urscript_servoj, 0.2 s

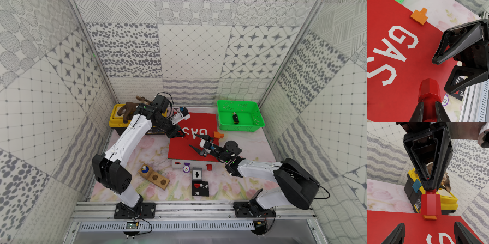R joints 40 82 30 58 -23 -26, 271 8 242, 45 89 8, 78 -43 46, 58. L joints -24 94 99 -72 37 30, 290 71 277, 5 -69 -72, -88 -37 29, 15. Camera -132 80 886, 63 -2 -77, -1 -100 2
servoj([0.7055, 1.4384, 0.5180, 1.0094, -0.4099, -0.4554]) # right
rq_move(93) # right
servoj([-0.4136, 1.6324, 1.7329, -1.2505, 0.6400, 0.5154]) # left
rq_move(212) # left

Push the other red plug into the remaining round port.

servoj([0.7039, 1.4320, 0.5161, 1.0157, -0.4152, -0.4572]) # right
rq_move(91) # right
servoj([-0.4136, 1.6324, 1.7330, -1.2524, 0.6400, 0.5154]) # left
rq_move(255) # left
